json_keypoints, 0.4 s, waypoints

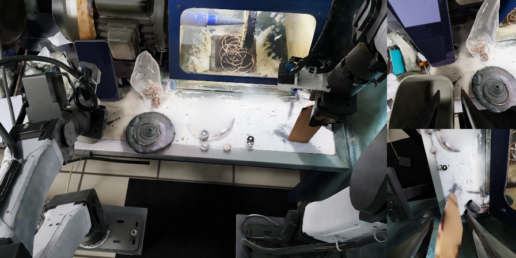R 252 -235 144, 1 18 -98, 99 -16 -2, 60. L 249 240 84, 66 -5 -75, -14 -99 -7, 34. Camera -85 -8 680, 46 3 -89, 7 -100 0
{"right": {"points": [251.3, -257.1, 261.7, 212.6, -229.0, 144.6, 291.5, -241.7, 142.8]}, "left": {"points": [169.5, 245.2, 173.3, 245.2, 212.9, 81.9, 253.0, 266.5, 85.6]}}

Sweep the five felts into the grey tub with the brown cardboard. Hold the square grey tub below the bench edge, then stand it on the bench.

{"right": {"points": [252.7, -258.2, 261.8, 215.3, -231.1, 144.0, 293.9, -244.3, 143.0]}, "left": {"points": [169.5, 245.2, 173.4, 245.2, 213.1, 81.9, 252.9, 266.3, 85.5]}}
